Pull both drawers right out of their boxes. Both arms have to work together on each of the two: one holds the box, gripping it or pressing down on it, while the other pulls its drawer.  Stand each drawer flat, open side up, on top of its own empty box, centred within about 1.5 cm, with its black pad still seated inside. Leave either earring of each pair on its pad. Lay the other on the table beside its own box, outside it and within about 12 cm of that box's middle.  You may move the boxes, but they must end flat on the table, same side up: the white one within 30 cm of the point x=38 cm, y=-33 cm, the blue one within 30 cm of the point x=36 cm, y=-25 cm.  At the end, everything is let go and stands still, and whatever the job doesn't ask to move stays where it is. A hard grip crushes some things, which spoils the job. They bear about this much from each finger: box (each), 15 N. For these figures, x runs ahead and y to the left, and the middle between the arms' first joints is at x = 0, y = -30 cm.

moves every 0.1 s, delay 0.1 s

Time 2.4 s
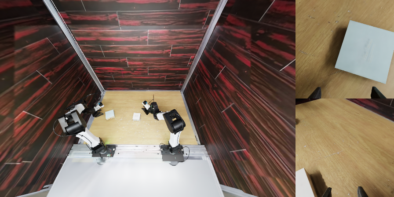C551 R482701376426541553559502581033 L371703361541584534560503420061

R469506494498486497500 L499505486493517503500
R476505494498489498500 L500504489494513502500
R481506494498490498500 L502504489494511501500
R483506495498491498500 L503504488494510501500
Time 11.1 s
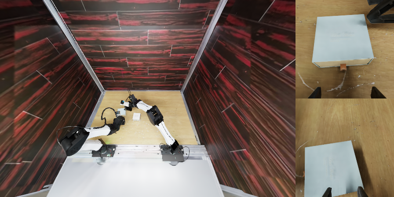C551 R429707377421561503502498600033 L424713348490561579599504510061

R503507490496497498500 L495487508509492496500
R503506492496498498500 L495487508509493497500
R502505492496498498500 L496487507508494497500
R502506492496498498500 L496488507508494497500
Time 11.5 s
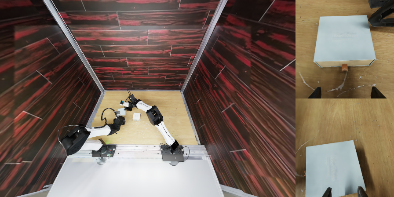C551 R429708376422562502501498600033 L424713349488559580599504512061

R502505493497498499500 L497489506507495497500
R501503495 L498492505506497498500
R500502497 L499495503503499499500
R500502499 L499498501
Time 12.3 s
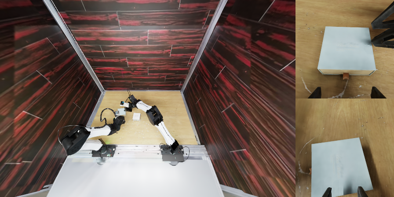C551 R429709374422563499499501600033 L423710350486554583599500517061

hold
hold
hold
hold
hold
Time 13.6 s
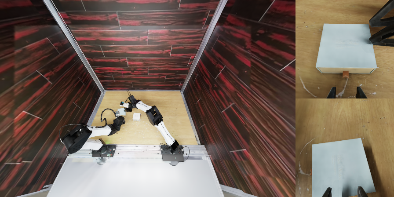C551 R428710373422563498499501600033 L423713350486555582599502516027

R489512501500504500500 L502512512503501498500
R494508505500505500500 L503506513504501497500
R498508507500504499500 L502504513504500497500
R500510506500504499500 L501505512503500498500
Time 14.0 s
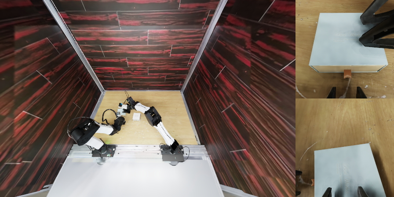C551 R424713371422562499499501600033 L423719352487556582599502515027

R501510505500503498500 L500504509
R502510505499503499500 L500502510
R502512504499503498500 L500501511
R503514504499503498500 L499501513
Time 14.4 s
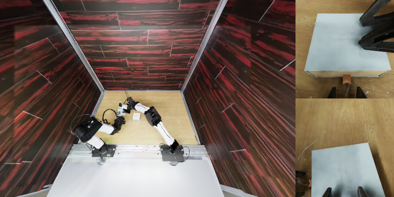C551 R424713372422562499500501600033 L422720354487555582599502514027

R504516504499503498500 L500501514
R504514504499503498500 L502498513
R503512504499503498500 L503498511503500498500
R504512503498503498500 L503498508
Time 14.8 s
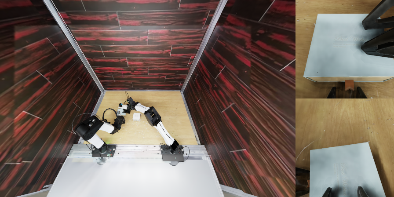C551 R424714372421561500499500600033 L422721355487555582599502514027

R504512503498503497500 L502499508
R504513503498503497500 L501499507
R505513503498503497500 L501499506
R504512503498503497500 L501499505
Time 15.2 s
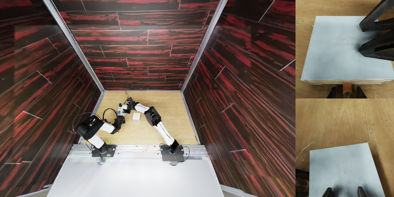C551 R424714372421561500500500600033 L422721356488555583599501514027

R504512502498503497500 L501498505
R505512502499502497500 L501499503
R505511501499501497500
R504511500499501497500
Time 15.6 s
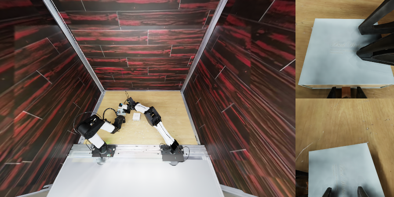C551 R424714372421561500501501600033 L422721357488554583599500514027

R504511499499501497500
R504511499499501497500 L500499500500500500482
R504510500499501497500 L500499500500500500482
R504511499499501497500 L500499500500500500492
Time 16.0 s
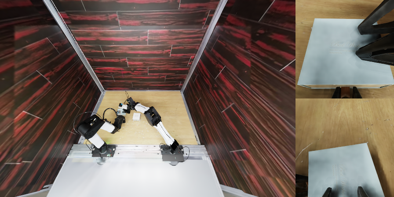C551 R423714372420561500501500600033 L422721357488554583599500514014

R504511499499501497500
R504511499499501497500 L500499496
R505511499499501497500 L501500492
R505511499499501497500 L503500483
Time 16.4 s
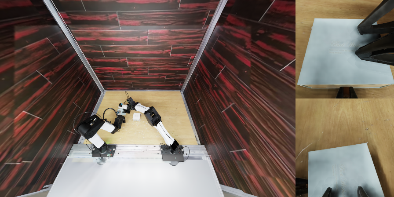C551 R423714372420560500501500600033 L422721357488554583599500514010

R505511499499501497500 L502500474
R505511498498501496500 L503500467
R505511498498501496500 L503500465
R505511498498501496500 L503501465
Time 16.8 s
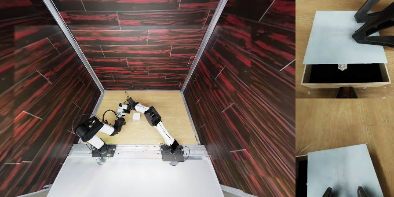C551 R423714372420560501501500600033 L424721351488553584599501514010

R505511498498501496500 L502502465
R505511498498501496500 L501503467
R505510499499501496500 L499504470
R505510499499501496500 L497504474498498500500
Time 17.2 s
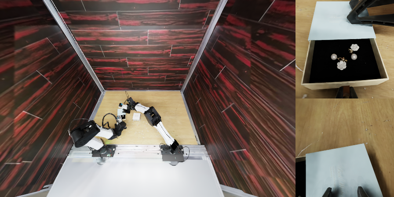C551 R423714372420560501501500600033 L426720342489553584599500513010

R505509499499501497500 L494505480498498501500
R505510499499501497500 L493504483498497501500
R504509499499501497500 L492504484498497501500
R504509499499501497500 L492504484499497502500
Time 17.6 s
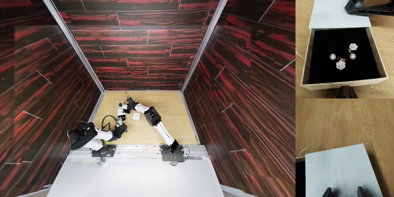C551 R423714372420560501501500600033 L428720337490554584599499513010

R504510499499501496500 L492503485499498502500
R505509499499501497500 L492503485500498502500
R504509499499501497500 L491502485500498502500
R505509499499501497500 L491502487500497502500
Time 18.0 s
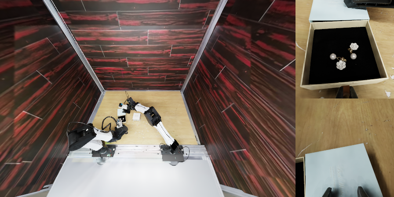C551 R423714372420560501501500600033 L429721334491554583599498512010

R504509499499501496500 L488501491500496503500
R505510499499501496500 L486501494501496504500
R504509499499501497500 L488500496501497503500
R505509499499501497500 L489499496501497503500
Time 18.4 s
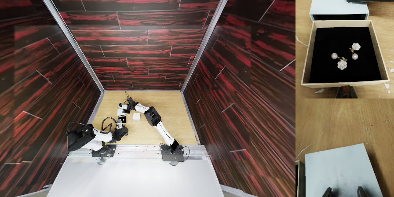C551 R423714372420560501501500600033 L429721332490555583599498513010

R504509499499501497500 L489499496501497503500
R504509499499501497500 L491500496501498503500
R504509499499501496500 L493501497500499503500
R505509499499501497500 L495501498
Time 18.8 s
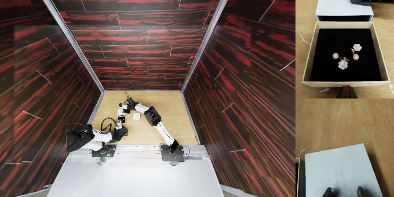C551 R423714372420560501501500600033 L427721332488554583599499515010

R505509499499501497500 L498501499
R505509499499501497500
R504510499499501496500
R504510499499501496500
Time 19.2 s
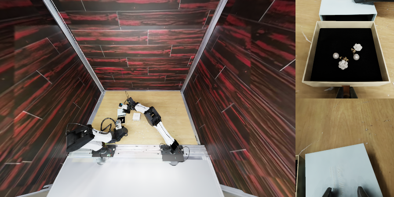C551 R423714372420560501501500600033 L426721332487554583599501515010

R504509499499501497500
R505501499499501497500 L500500500500500500540
R505493499499501497500 L500500500500500500540
R504484499499501497500 L502500499500500500540
R504476499499501496500 L504500497500500500540
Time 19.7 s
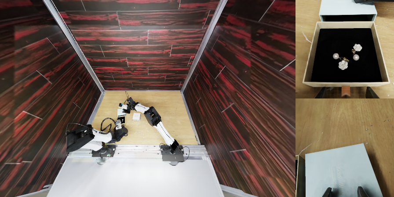C551 R423714372420560501501500600033 L426721331487554583599501515053

R511471497499498501500 L505500497500499500536
R517465495500495507500 L505500499500497500517
R521461492500492513500 L505499502500493499500
R523456493500491516500 L504499503500491499500
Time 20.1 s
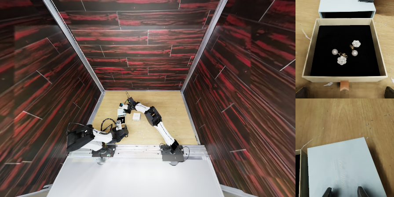C551 R427714371422562500501502600033 L427721330486554583599501516093

R521451494501490519500 L502499505501490500500
R517446492502489521500 L499500505500489500500
R514442491504487524500 L496500505500491501500
R510430494508486529500 L495500505500492500500
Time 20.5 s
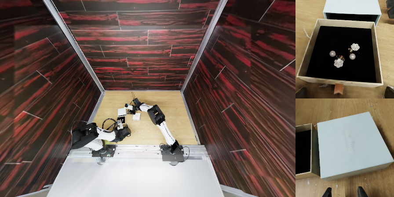C551 R440719368419558491498513599033 L428721332479554581597500525094

R501425498511488527500 L495500503500495501500
R503427499511488527500 L493500502500496501500
R506429498511487527500 L493499501
R512431495510486529500 L493499502
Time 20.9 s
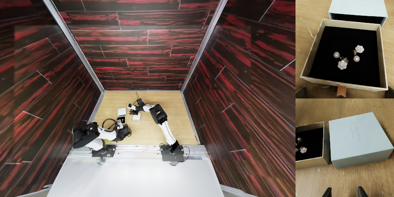C551 R444716367413548487493514599033 L427721332476554581596500528094

R516432496510486529500 L493499502
R518435495511486524500 L495499505500500500500
R518436494512485518500 L498498508500502500500
R519439492513485514500 L499499509500504500500
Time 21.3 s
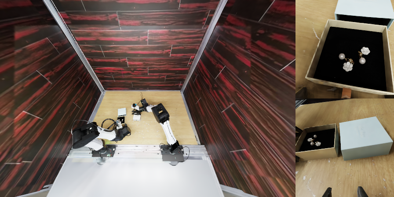C551 R452715366409536482486515598033 L425721333474554580595500530094

R520441491513484511500 L502499509500507500500
R520444492513484510500 L506500511495509498500
R521447493512485509500 L509500513489510496500
R522455491511486509500 L511499515485511494500
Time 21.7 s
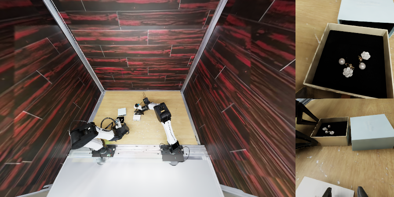C551 R459712364411538474477512597033 L422721335476554580596502528094

R522464490509486508500 L513501515481512494500
R519471490507487508500 L514502513480513495500
R515476492506489508500 L514504510480513496500
R513479492504491508500 L512504505482512496500
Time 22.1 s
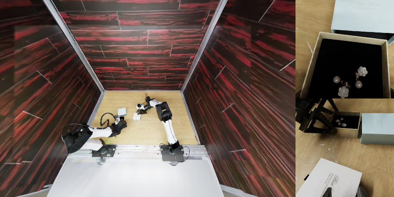C551 R467711362416542466466507594033 L422720340482566573597500524094

R506475496504494508500 L511503502487510496500
R503472501506496508500 L510502502490508496500
R502472503506497508500 L510500503492507496500
R502473505507497508500 L509498506493505496500
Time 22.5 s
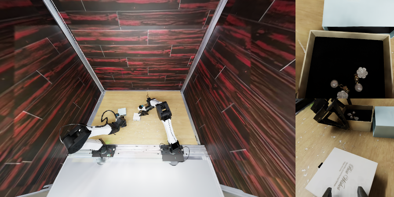C551 R471713359419542460460509591033 L422721341486575564598502519094

R503475506506497508500 L509497507493504496500
R502476506506497507500 L508498506493504496500
R502477506505498507500 L507499506493504496500
R501476506505499507500 L507500504494504497500
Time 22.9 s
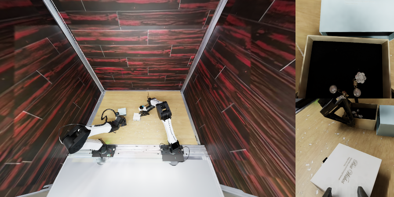C551 R473714358420543458457507590033 L423720342488579561598501518094

R499476506504500506500 L508501503495504497500
R497476507504500506500 L508501502497504498500
R496476507504500506500 L508500503498503498500
R496476507504501506500 L507500504498503498500
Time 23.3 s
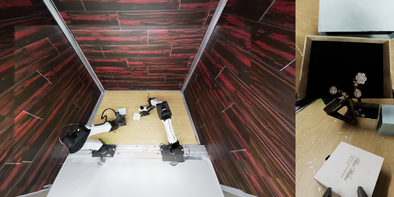C551 R474714358420543458456507589033 L423720342489581558599502517094

R496476507504501506500 L507499504498503497500
R496477507503501506500 L506499504499503498500
R496477507503501506500 L505499502
R496479505503501506500 L503499501
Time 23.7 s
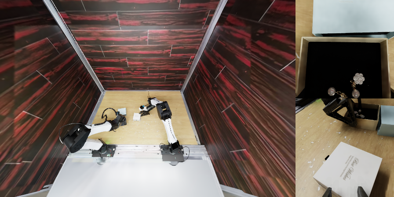C551 R474713359420543458456506590033 L424720343491582557599501515094

R497483502502501505500 L502499501
R497487501501500504500 L502499501
R498493500
hold
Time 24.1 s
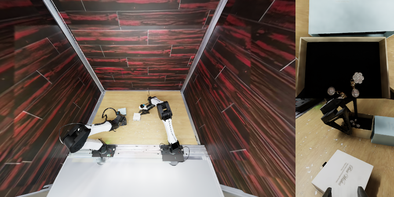C551 R473708360418540459456502590033 L424720343492582557599500514094

hold
R500502500
R500502500
R500502500
R500502500
R500502500
R500502500
R500502500
R500503500
R500503500
R500503500
R500503500
R500503499
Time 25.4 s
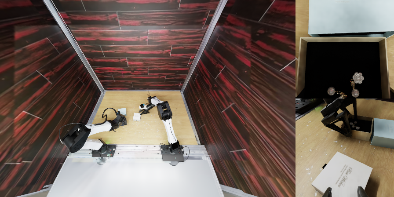C551 R473707360418539459456501590033 L424720343492582557599500514094

R500503499
R501503499 L499500501500499500493
R500503499 L499500501500499500493
R500503499 L500499498500499500495
R500503499 L501499496
R501503500 L500492495
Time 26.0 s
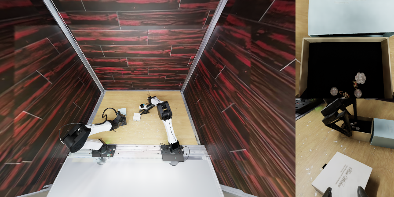C551 R473707360418539459456501590033 L424720343492582557599500514088

R501503500 L499486494
R500503499 L498472495
R500502499 L498461497
L496460503
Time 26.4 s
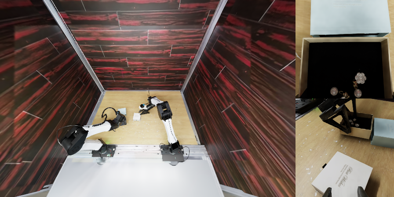C551 R473707360418539459456501590033 L425715343493581558599499514088

L493466505
L490484514496499503500
L488497523496499503500
L490506531496499503500
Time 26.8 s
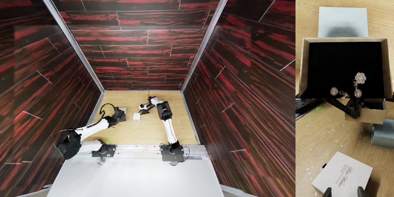C551 R473707360418539459456501590033 L425704348492580560599497517088

L495509533496501502500
L500503526
L502499526501503498500
L502499523501502498500
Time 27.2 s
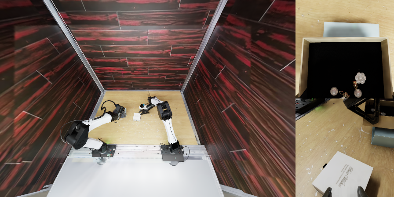C551 R473708360418539459456502590033 L423707357487582556598502520088

L501501523
L501501520
L502500513
L502503509
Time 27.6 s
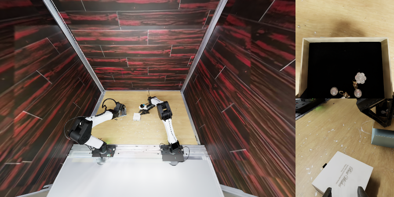C551 R473708360418539459456501590033 L423707364487582556598501521088

L502506505
L501509504
L501509503
L500510501
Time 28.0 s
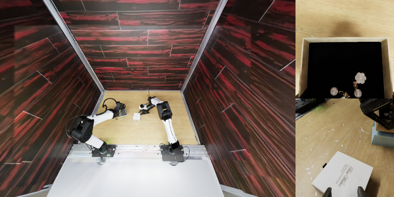C551 R473708360418539459456501590033 L423709366488581557598501520088

L500512500
L499511498
L499510496
L498508495
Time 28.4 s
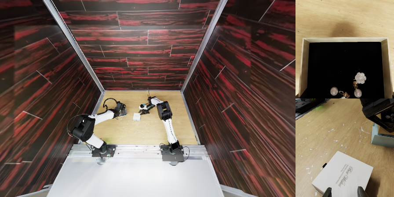C551 R473708360418539459456501590033 L424710367488581558598500520088

L498507495
L498508495497502500500
L498508495497502500500
L498507495
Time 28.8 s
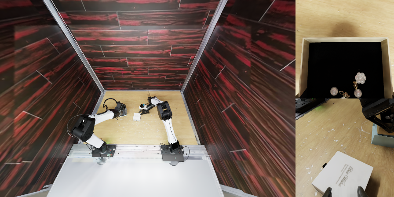C551 R473708360418539459456501590033 L423710367489581558598500520088

L499504497
L500502498
hold
hold
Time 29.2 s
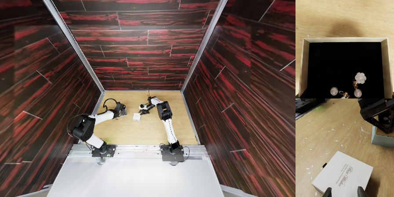C551 R473708360418539459456501590033 L423711366489582557598500518088

L500501499500500499507
L500501499500500499507
L500498499500499500505
L500495501
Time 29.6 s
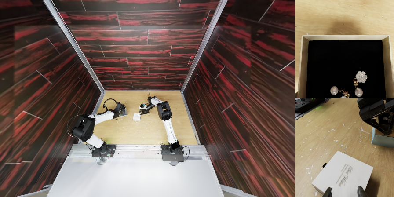C551 R473708360418539459456501590033 L423712366490582556598500518094

L500485501
L500476501
L501466502
L501457504
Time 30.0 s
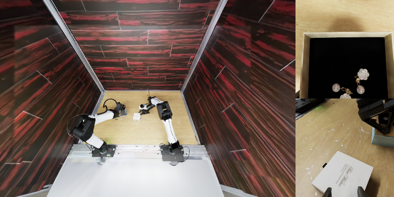C551 R473708360418539459456501590033 L423711365489583554598501518094

L502459504502507499500
L502466503500514499500
L503475503498520500500
L505478505498524500500
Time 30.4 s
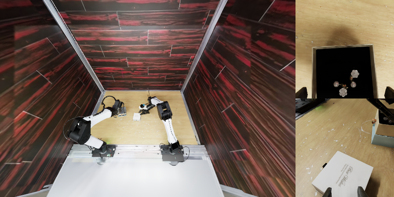C551 R473708360418539459456501590033 L423702367494583556599500512094

L509483507499526500500
L510487508500525500500
L511489508501521499500
L510493507501519499500
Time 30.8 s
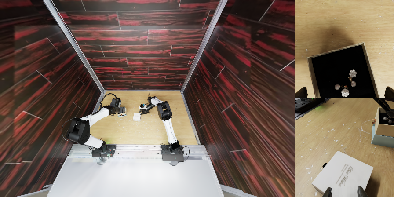C551 R473708360418539459456501590033 L423701368505585553600500490094

L509496507501518499500
L508499508501517500500
L508498509501515500500
L507495509502510499500
